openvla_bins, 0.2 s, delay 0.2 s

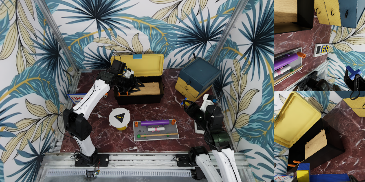R 274 70 785, -28 -50 82, 70 48 53, 55. L 22 -21 846, 82 23 53, 56 -55 -62, 37. Camera 974, -2 -56 -83

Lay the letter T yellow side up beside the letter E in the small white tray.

144 144 144 94 146 157 130 108 132 148 157 90 152 103
